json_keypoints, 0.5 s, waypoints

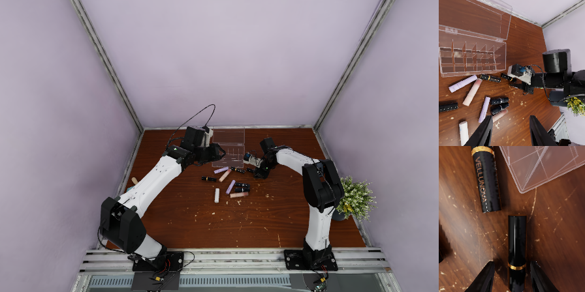R 395 -143 15, 14 31 -94, 88 -47 -2, 41. L 363 51 235, 46 -62 -63, -20 -77 61, 42. Camera -116 46 872, 64 1 -77, -1 -100 -2
{"right": {"points": [377.8, -179.3, 127.5, 368.3, -128.4, 15.0, 422.1, -157.0, 14.0]}, "left": {"points": [307.9, 126.2, 310.8, 356.4, 27.5, 253.7, 368.9, 75.1, 215.8]}}

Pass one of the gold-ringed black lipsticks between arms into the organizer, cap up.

{"right": {"points": [378.7, -178.8, 127.2, 371.1, -128.8, 14.2, 424.2, -157.6, 14.0]}, "left": {"points": [308.6, 126.5, 310.8, 356.7, 27.7, 253.6, 368.9, 74.8, 215.7]}}
